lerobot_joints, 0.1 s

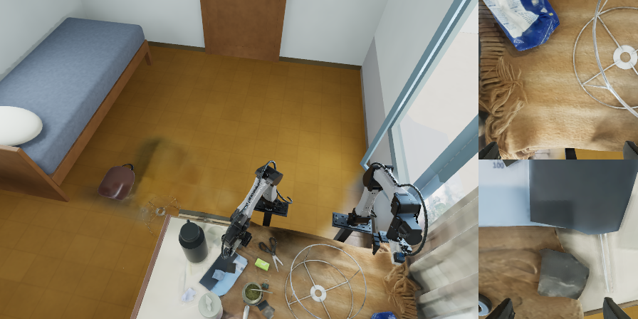R joints -25 95 64 -58 -1 -6, 261 -346 60, 1 1 -100, -31 -95 -1, 69. L joints 13 76 97 -84 6 12, 271 275 305, 47 0 -88, 0 -100 -1, 93. Camera 787 -227 1500, -58 -13 -81, -22 97 0
{"right_j1.pos": -24.5, "right_j2.pos": 95.3, "right_j3.pos": 63.8, "right_j4.pos": -58.3, "right_j5.pos": -0.8, "right_j6.pos": -6.4, "right_grip.pos": 74, "left_j1.pos": 13.1, "left_j2.pos": 75.8, "left_j3.pos": 97.3, "left_j4.pos": -83.8, "left_j5.pos": 5.8, "left_j6.pos": 11.8, "left_grip.pos": 100}

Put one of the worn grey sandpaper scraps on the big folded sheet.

{"right_j1.pos": -25.5, "right_j2.pos": 93.3, "right_j3.pos": 61.9, "right_j4.pos": -58.3, "right_j5.pos": -0.3, "right_j6.pos": -5.3, "right_grip.pos": 75, "left_j1.pos": 13.1, "left_j2.pos": 75.8, "left_j3.pos": 97.3, "left_j4.pos": -83.8, "left_j5.pos": 5.8, "left_j6.pos": 11.8, "left_grip.pos": 100}
